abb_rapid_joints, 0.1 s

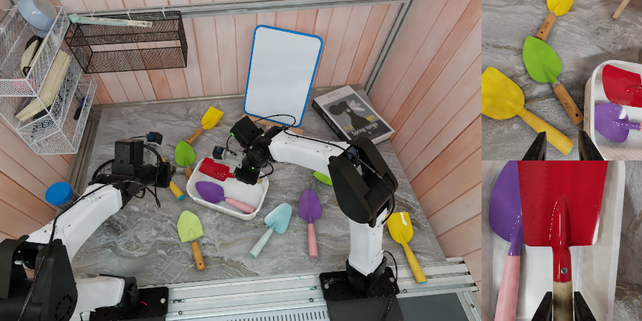R joints 37 111 80 -39 -9 -30, 331 -15 75, 16 34 -93, 93 -36 3, 16. L joints -11 77 44 -15 13 0, 344 199 128, 60 -34 -72, -33 -93 16, 28. Camera -116 1 846, 55 -2 -84, -8 -100 -2
T_ROB_R: MoveAbsJ [37.1,111.2,80.0,-38.6,-9.2,-29.9], vmax, fine, tool0;
T_ROB_R: g_MoveTo 16.2;
T_ROB_L: MoveAbsJ [-11.3,76.7,43.9,-14.9,12.5,-0.3], vmax, fine, tool0;
T_ROB_L: g_MoveTo 27.8;

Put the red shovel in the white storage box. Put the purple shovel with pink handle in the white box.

T_ROB_R: MoveAbsJ [37.3,114.3,78.8,-37.3,-10.3,-30.9], vmax, fine, tool0;
T_ROB_R: g_MoveTo 0.0;
T_ROB_L: MoveAbsJ [-9.6,77.0,42.1,-9.6,15.6,3.9], vmax, fine, tool0;
T_ROB_L: g_MoveTo 27.1;
